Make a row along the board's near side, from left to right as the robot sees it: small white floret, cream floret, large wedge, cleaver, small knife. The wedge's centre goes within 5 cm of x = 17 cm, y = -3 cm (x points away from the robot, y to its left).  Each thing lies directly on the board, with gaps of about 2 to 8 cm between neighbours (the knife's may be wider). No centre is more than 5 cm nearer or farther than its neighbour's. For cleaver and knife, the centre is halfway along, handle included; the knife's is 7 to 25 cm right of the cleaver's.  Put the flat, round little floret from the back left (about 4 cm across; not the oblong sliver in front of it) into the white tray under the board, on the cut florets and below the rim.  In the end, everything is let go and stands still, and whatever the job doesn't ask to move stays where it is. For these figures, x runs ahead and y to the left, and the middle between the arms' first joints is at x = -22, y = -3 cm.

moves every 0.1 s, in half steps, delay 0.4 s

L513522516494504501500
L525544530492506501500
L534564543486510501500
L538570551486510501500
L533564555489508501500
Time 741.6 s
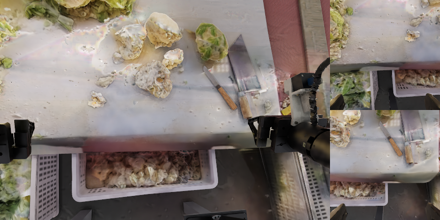C575 R577618273496589545600502505093 L441618268497589545600502503093

L533562555490506502500
L534562553490506502500
L535564552490506502500
L535566552490506502495
L535566552489508504495
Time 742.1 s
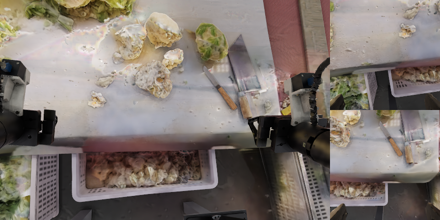C575 R577618273496589545600502505093 L448630275501593535600502494093

L535566552489508504500
L537566550487508503500
L537562553490508502500
L537554556490508502500
L539550557493508502500
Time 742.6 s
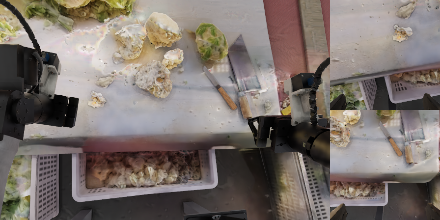C575 R577618273496589545600502505093 L456644284502596527599502486089

L537550556493508502500
L535550549492508501500
L527536537493506502500
L521530528494506501500
L516526521494506501500
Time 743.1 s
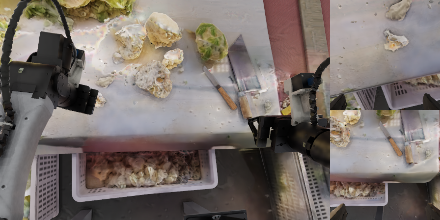C575 R577618273496589545600502505093 L463659293502599516598502479089

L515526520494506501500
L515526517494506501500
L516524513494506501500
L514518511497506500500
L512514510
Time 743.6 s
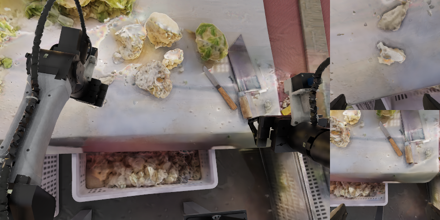C575 R577618273496589545600502505093 L467667300502599511597501476089

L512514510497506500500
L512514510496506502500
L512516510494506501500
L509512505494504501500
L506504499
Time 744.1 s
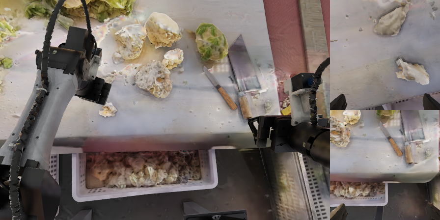C575 R577618273496589545600502505093 L469671302501600509597501474089

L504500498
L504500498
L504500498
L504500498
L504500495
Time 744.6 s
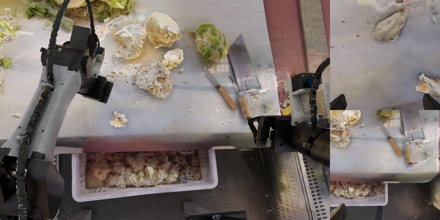C575 R577618273496589545600502505093 L470674303501600508596501473089

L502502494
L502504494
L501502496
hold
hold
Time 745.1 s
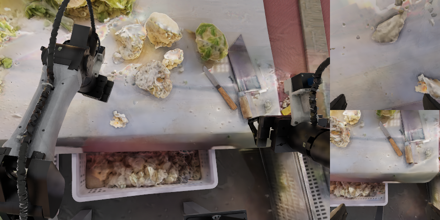C575 R577618273496589545600502505093 L470673304501600508596501472089

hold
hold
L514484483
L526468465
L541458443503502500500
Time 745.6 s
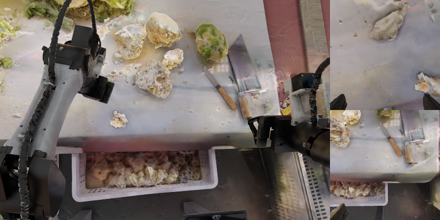C575 R577618273496589545600502505093 L470674303501600506596501472089

L545446428
L541442433
L541476446506496499500
L542516451503494500500
L540542457500494500500
L540552473503494500500
L540552489510492498500
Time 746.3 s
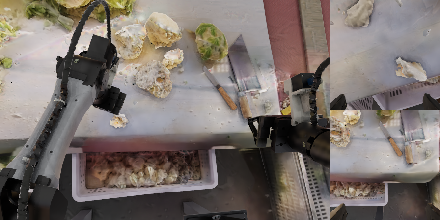C575 R577618273496589545600502505093 L480668293502600506594500467089

L527534499513492497500
L514542509511492499500
L505552517511492499500
L500544516508492499500
L497550510506494499500
